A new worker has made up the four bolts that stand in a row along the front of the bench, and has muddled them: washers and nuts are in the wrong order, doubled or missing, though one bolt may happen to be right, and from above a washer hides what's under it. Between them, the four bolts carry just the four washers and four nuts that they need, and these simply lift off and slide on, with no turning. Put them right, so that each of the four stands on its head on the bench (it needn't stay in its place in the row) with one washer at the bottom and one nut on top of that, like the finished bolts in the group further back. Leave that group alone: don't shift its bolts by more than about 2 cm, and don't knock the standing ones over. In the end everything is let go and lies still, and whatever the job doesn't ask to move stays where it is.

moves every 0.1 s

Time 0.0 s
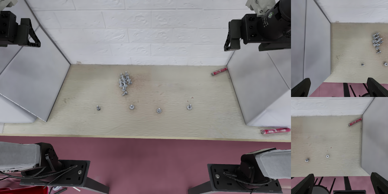C553 R566564338504589546600498496092 L412561344499587550600503497092

R487508499497493498460
R474516497495486497460
R477514498495487497460
R475517498495485496472
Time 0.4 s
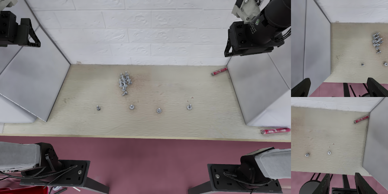C553 R561568337501591541600496506035 L412561344499587550600503497092

R471519498495482496484
R476515499497485497500
R475518499496484497500
R472520498496482496500
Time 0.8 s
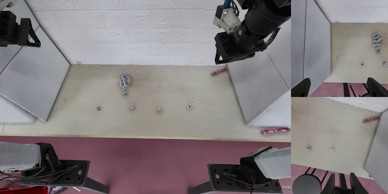C553 R553574336499593536597492523026 L412561344499587550600503497092

R476517499496485497500
R475520499495484497500
R472522499495482497500
R477518498496485497500
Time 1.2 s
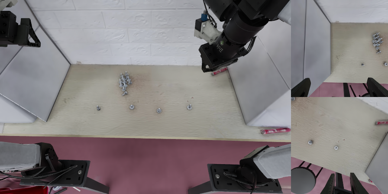C553 R546581336497596529592490539026 L412561344499587550600503497092

R476521497495483497500
R473523497495481497500
R477519498496484498500
R476523497495483497500
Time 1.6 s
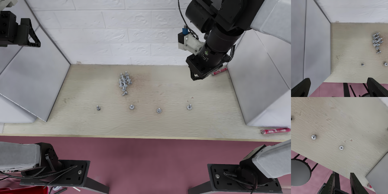C553 R539588335497597523584490554026 L412561344499587550600503497092

R473525497495481497500
R478520497496484498500
R477523496494483497500
R474525497494481497500
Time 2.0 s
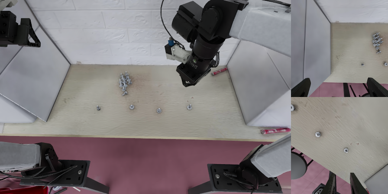C553 R534595335498598518575490565026 L412561344499587550600503497092

R477520497496484498500
R476523496495482498500
R474524496494480498500
R478520497495484499500
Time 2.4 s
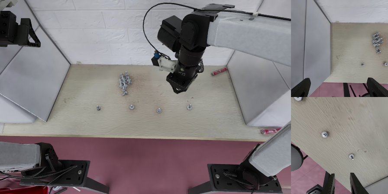C553 R526604333500600510561492579026 L412561344499587550600503497092

R476523497495483498500
R472522498495481499500
R476518498496484499500
R472518499496482500500
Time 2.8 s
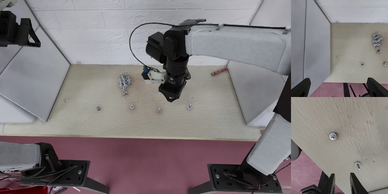C553 R522613331504600502548496587026 L412561344499587550600503497092

R468513502497482501500
R469511502497484502500
R477511503499489502500
R484509505501494504500
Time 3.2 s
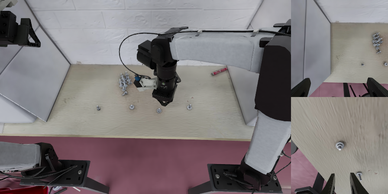C553 R516619331506600498535500594026 L412561344499587550600503497092

R486511506502496504500
R490514502500497502500
R494516498
R495515497
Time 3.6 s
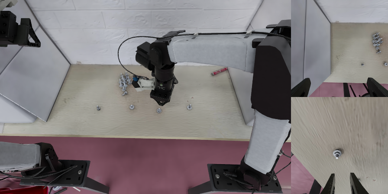C553 R514622333504600500534499594026 L412561344499587550600503497092

R495513497
R495512497
R496513497
R495513497
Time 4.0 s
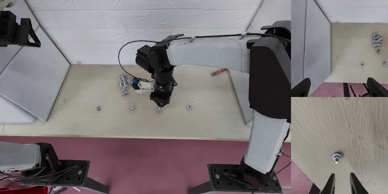C553 R514625333504600500534499594026 L412561344499587550600503497092

R495512497
R496509497
R496506496
R495504497
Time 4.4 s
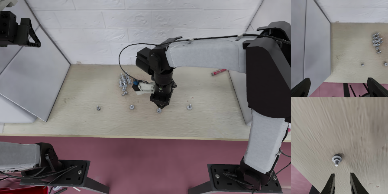C553 R514627333504600500534499594026 L412561344499587550600503497092

R495503497
R495503497
R495503497
R495503497
R495503497
R495503497
R496503498
R497503498
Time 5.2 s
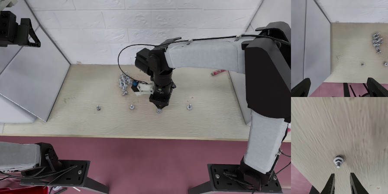C553 R513627333503600499533499595026 L412561344499587550600503497092

R498502499
hold
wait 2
R496502498
R493504496
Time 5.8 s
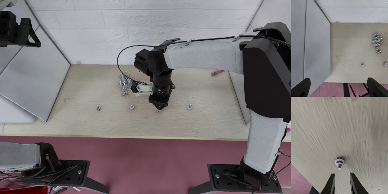C553 R513628333503600499532500595026 L412561344499587550600503497092

R494507496
R497508498
R500509499500501500500
R501509500
